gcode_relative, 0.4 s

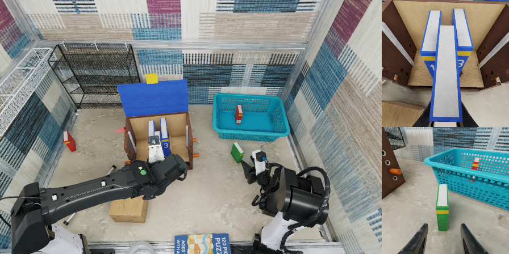R 343 -314 77, 91 36 -21, 37 -93 0, 43. L 288 45 194, 81 8 -58, 11 -99 1, 24. Camera -115 -61 876, 63 -1 -78, -2 -100 0

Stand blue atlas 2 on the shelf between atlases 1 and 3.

T1 G91 G1 X0.0 Y0.0 Z0.0 A0.0 B0.0 C0.0 S44.0
T2 G91 G1 X10.8 Y0.8 Z-2.2 A0.0 B0.0 C0.0 S0.0
